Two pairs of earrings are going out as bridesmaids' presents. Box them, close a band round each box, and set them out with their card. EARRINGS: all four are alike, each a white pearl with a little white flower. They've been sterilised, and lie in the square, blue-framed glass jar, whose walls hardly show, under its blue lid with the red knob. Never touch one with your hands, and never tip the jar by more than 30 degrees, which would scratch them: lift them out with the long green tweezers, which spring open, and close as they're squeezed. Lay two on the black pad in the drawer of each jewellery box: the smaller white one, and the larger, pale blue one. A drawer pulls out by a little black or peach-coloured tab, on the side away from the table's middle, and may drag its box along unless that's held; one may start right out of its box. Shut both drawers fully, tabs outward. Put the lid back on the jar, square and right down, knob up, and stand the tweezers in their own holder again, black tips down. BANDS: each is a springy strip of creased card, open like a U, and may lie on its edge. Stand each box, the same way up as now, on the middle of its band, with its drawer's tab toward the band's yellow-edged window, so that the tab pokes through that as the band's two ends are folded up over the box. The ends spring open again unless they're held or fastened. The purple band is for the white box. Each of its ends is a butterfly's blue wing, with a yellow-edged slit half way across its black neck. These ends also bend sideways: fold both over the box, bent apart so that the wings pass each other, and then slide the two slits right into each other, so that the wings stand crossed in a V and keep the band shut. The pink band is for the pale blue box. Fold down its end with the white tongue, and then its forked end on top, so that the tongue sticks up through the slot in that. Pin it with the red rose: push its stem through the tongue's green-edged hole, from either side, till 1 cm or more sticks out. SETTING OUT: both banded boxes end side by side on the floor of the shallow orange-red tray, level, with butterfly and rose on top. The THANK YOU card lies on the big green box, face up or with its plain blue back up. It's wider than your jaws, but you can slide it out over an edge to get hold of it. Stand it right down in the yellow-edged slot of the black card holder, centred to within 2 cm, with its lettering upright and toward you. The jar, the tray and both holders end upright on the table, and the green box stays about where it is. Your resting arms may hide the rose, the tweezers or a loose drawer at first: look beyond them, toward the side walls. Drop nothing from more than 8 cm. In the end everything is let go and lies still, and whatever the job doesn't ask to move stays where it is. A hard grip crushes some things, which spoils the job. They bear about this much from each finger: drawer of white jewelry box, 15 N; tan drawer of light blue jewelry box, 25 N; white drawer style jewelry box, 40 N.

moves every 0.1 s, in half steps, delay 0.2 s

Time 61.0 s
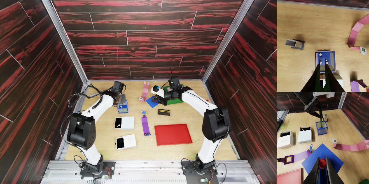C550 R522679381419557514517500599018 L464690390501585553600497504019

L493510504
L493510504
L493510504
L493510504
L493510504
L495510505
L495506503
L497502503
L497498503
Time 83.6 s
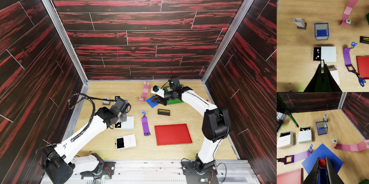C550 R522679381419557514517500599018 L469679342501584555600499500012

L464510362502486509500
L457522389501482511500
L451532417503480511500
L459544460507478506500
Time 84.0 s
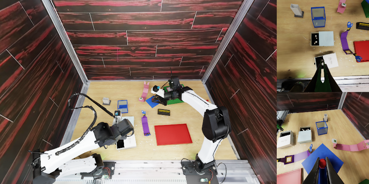C550 R522679381419557514517500599018 L471681321502584554600499496012

L474548487508482500500
L485528502509486498500
L494506507509492496500
L496490509509496496500
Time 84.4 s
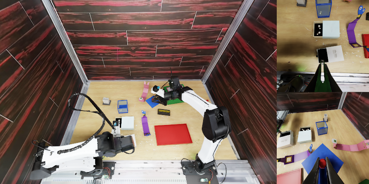C550 R522679381419557514517500599018 L467689317497584554600501504012

L492492506508498500500
L488492505505498503500
L486494505505498505500
L484494504505500505500
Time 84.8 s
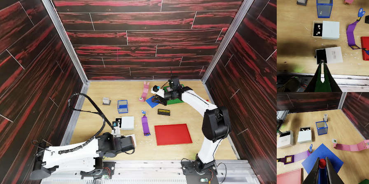C550 R522679381419557514517500599018 L468689317499584555600498506012

L487494503505500505500
L487494503505500505500
L487494503505500505500
L487494503505500505500
L487494503505500505500
L487494503505500505500
L487496501
L490498499
L492500500
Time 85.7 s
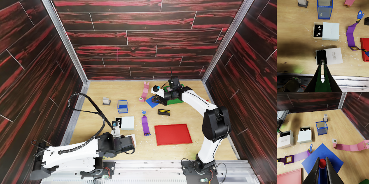C550 R522679381419557514517500599018 L468688318498583556600498506012

L494500498
L494500498
L494500498
L494500498
L494500498
L494500498
L494500498
hold
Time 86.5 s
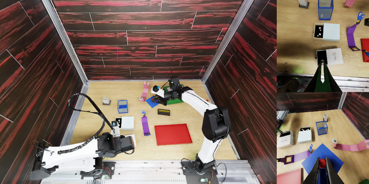C550 R522679381419557514517500599018 L467688318497582557600499507012

hold
hold
hold
hold
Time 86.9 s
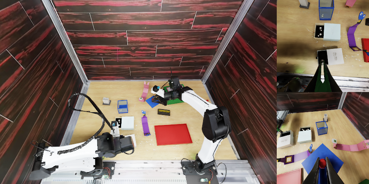C550 R522679381419557514517500599018 L467688318497582557600499506012

L501514498
L502528499
L504536499
L510534501
L514526502502500494500
L514522502502500494500
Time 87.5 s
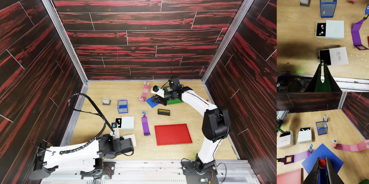C550 R522679381419557514517500599018 L465693317494582556600503506012

L514512504502498494500
L512506503500498494500
L512502503500498494514
L512502503500498494506
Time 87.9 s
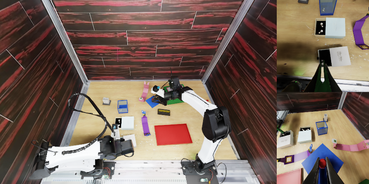C550 R522679381419557514517500599018 L466696317495582557600502505012

L510502503
L508502502
L508502500
L506504500
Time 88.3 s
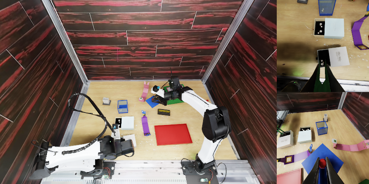C550 R522679381419557514517500599018 L466695317496582557600501505019

L506502500
L506502502
L506502502
L506502502
L506502502
L506502500
L506502500
L506502500
L504502501
L504502499
L504502499
L504502499
L504502501
L502468501
L500432500500500500500
L509410537502506494500
L510408573504514493500
